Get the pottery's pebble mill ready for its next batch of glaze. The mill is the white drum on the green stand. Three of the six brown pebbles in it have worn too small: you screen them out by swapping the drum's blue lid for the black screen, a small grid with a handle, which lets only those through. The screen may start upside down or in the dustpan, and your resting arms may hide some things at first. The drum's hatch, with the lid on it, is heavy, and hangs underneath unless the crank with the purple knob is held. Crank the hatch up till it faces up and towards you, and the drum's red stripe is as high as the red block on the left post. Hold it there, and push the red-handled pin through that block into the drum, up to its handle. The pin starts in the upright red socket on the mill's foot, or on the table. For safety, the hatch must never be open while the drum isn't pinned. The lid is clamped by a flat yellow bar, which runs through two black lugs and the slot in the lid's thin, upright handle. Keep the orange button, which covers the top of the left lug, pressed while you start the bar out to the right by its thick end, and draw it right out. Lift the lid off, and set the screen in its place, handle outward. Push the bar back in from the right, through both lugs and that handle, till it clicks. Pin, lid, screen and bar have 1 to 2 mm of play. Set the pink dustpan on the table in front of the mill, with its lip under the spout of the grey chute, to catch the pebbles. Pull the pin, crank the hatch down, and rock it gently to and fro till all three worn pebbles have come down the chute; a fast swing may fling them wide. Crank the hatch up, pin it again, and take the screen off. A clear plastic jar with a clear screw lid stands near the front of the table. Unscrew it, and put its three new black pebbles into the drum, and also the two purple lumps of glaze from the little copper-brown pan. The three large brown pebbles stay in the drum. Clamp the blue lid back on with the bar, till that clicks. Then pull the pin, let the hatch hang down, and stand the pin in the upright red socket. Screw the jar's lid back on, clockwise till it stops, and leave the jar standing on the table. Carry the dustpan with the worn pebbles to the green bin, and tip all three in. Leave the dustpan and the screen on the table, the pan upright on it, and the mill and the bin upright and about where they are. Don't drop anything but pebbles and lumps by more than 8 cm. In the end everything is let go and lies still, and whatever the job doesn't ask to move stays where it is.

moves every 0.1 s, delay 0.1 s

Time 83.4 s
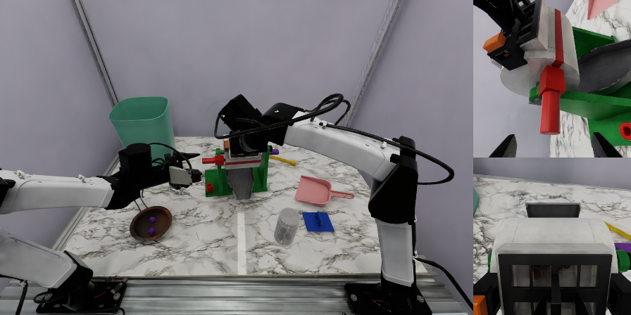C540 R509594384490564576599500513020 L476613376577519561510591460060

R499493500502500502511
R500494500
R501494499
R501495498
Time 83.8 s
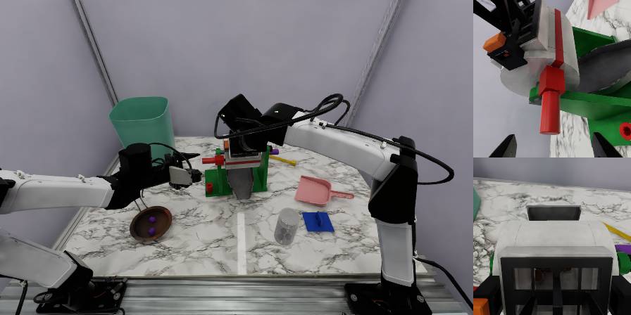C540 R509594384490563577599500513034 L476613376577519561510591460060

R501495498500500500518
R501495498500500500518
R501495498500500500512
R501495498
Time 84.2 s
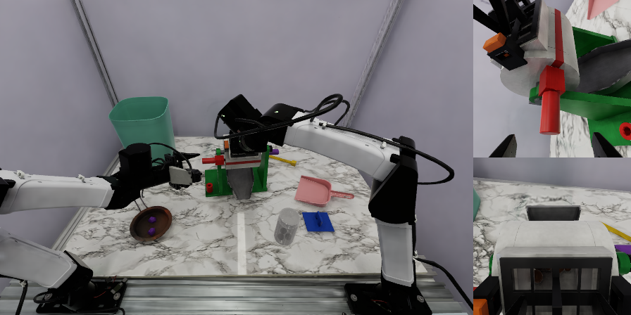C540 R509594384490563577599500513051 L476613376577519561510591460060

R501495498
R500495499
R500495499
R499497499
